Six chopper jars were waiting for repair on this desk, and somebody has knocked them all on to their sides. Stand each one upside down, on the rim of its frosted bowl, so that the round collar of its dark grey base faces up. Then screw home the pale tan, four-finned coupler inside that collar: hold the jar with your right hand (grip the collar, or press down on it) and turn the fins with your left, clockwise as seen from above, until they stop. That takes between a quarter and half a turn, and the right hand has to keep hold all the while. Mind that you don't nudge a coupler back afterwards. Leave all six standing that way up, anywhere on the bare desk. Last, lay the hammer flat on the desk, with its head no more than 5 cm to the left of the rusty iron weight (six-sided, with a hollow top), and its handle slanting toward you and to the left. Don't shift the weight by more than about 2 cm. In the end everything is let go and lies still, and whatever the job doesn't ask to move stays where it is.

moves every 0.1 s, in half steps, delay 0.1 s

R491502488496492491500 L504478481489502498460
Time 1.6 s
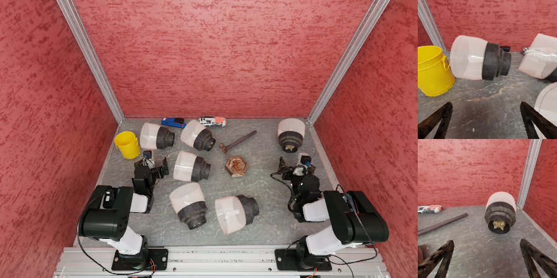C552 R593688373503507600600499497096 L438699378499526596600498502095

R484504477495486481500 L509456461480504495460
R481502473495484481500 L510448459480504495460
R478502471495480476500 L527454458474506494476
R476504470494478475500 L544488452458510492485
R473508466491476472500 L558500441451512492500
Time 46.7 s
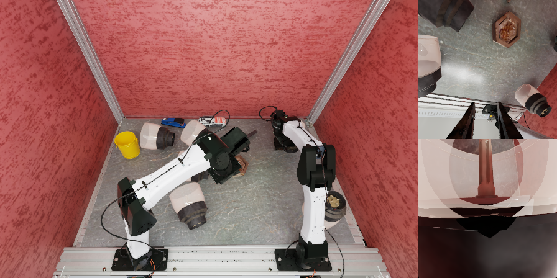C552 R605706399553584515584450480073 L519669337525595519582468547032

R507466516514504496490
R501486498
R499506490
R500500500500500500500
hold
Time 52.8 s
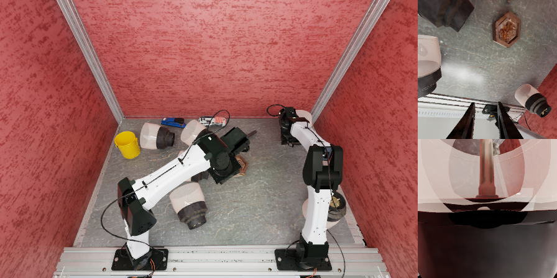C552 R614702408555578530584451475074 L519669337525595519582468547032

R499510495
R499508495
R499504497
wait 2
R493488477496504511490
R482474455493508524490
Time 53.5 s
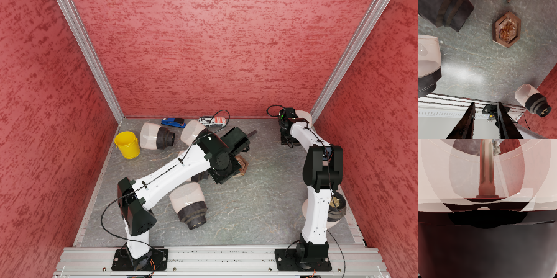C552 R614703407555578529583451475074 L519669337525595519582468547032

R470466429488512537490
R457462415486514548490
R466476431488512540490
R462488427485514542490
R455498418480516546490
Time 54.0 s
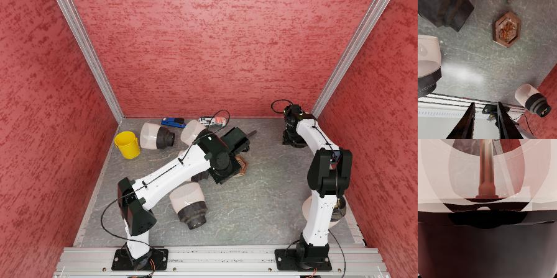C552 R610695398543587524588464469074 L519669337525595519582468547032

R458506429479512541490
R450498422479514543490
R444492417479516548490
R450494427480512542490
R443490418479514543490
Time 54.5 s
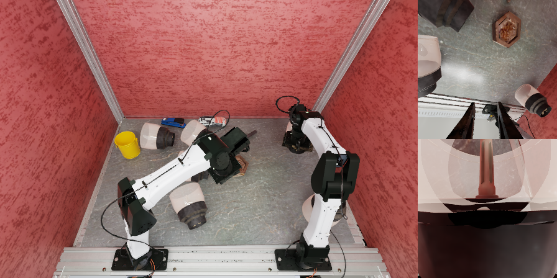C552 R604692388527595516591481462074 L519669337525595519582468547032

R436490414476516546490
R441498422476512541490
R435492416474514545490
R430490410475516548490
R436492419475514543490
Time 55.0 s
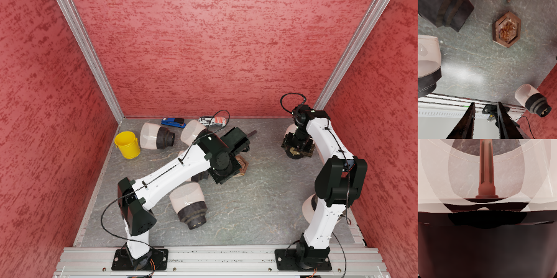C552 R597688378510599509589495455074 L519669337525595519582468547032

R429486415473516547490
R425484415474518549490
R431490420474516545490
R425486415472516548490
R420482411471518550490
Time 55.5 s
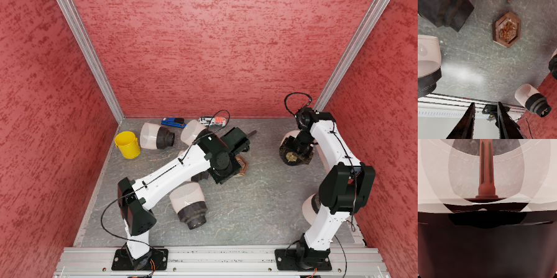C552 R588685368491600503583509445074 L519669337525595519582468547032

R427486423473514547490
R420482419471516550490
R415478416470518552490
R422482424472514548490
R416476418468516551490
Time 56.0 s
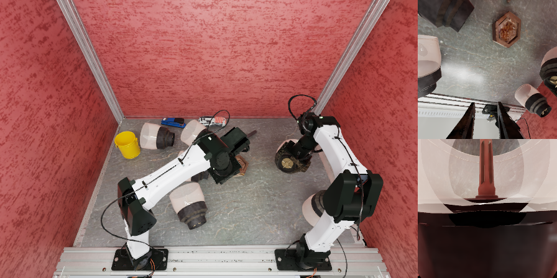C552 R580682358473596499574520436074 L519669337525595519582468547032

R411474418468518555490
R419478425469514549490
R413472419467514553490
R407468418465516556490
R415472427467512553490
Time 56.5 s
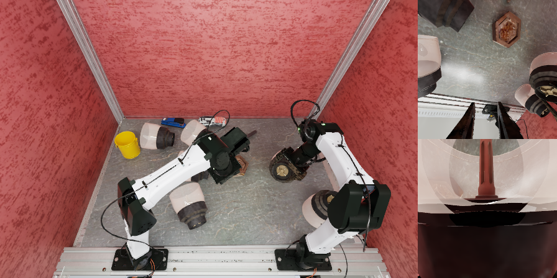C552 R571679349457590496563527427074 L519669337525595519582468547032

R413468424463514555490
R411464423461514558490
R422468431463512552490
R418464427461514556490
R415462423457516558490
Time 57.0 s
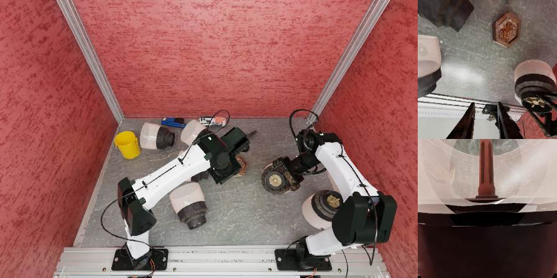C552 R562677338441580491551529419074 L519669337525595519582468547032

R412464412451516564490
R414460413447518567490
R422460424449518563490
R427462434450518561490
R435462444452518558490
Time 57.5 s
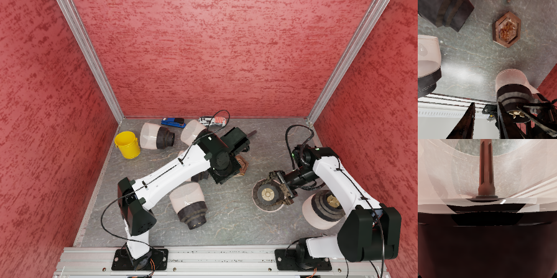C552 R552678324425564483540523411074 L519669337525595519582468547032

R443462451453518556490
R448462458455516553490
R452460463459516550490
R456462468460514549490
R460464470461514547490
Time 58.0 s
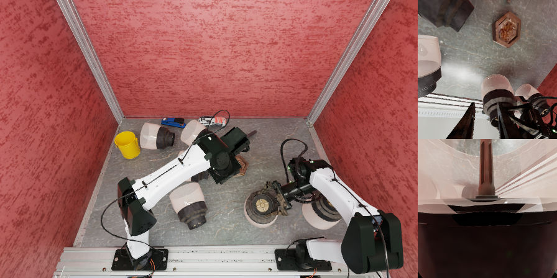C552 R547680315416549479532516407074 L519669337525595519582468547032

R465472480464512542490
R470482487467512536490
R474484494471512534490 L520508477500506500500
R477488496472510532490 L540516456500512500500
R477478496472510532490 L537516461500512500500
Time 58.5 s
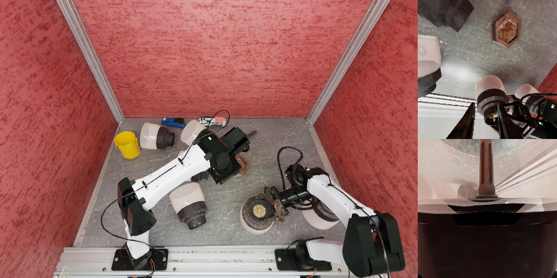C552 R545684313412543479529513405074 L520669336526595519583468546032

R480482495474508529490 L544520452500514500500
R482490494473506526490 L546522453500514500500
R483496493474506524490 L552526447499516502500
R486502492475504523490 L555530442498518503500
R487506490477504519490 L551530449498516503500
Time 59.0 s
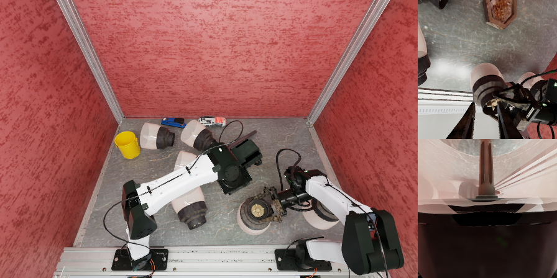C552 R543685313409537480526513404074 L529670326529594516587467537032

R489510491479502516490 L546526457499514502500
R492508491480502514490 L543518462499514502500
R493508489481500512490 L540516463500514500500
R493508489482500511490 L539514465500514500500
R494508487482498511490 L535514465499514502500
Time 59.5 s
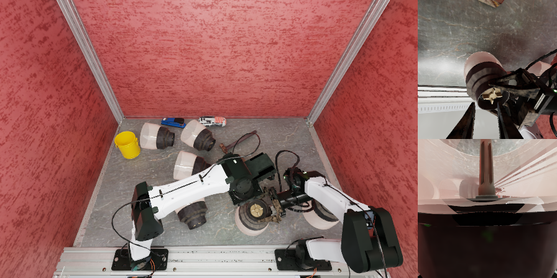C552 R543685314408534481524511404074 L536674318529595513590468529032

R494508487482498511490 L533510468499514502500
R494506487482498511490 L531508471499512502500
R495506488486498508490 L520506477499512502500
R496504486490498506490 L515508479498512503500
R498504487490498506490 L513510478498512503500
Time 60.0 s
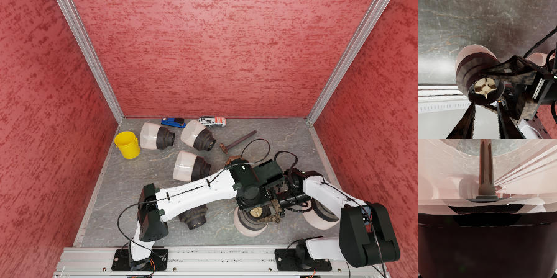C552 R542685314407530480524509403074 L541675314530595511592468524032

R498504487491498504490 L513510478498512503500
R499504490492498502490 L511516477498512503500
R501504491493498500490 L509520480498510503500
R501504491494500499490 L507520483500508504500
R501504491492500498490 L506520485500508504500
